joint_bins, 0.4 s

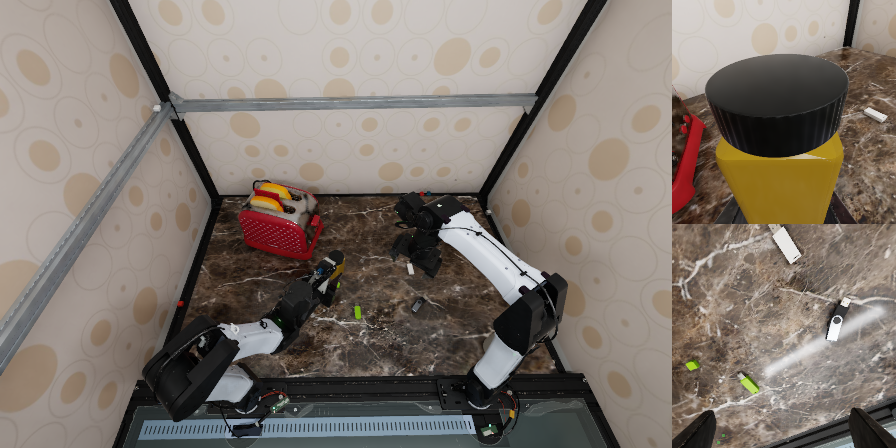R joints 29 101 100 -85 -1 64, 289 -143 186, 4 5 -100, -57 -82 -6, 84. L joints -40 80 19 48 -7 2, 302 76 133, 81 -53 -23, -56 -83 -7, 41. Camera -107 72 873, 63 -1 -78, -2 -100 0

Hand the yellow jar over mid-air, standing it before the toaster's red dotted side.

126 126 126 129 127 126 229 215 144 124 144 210 139 0
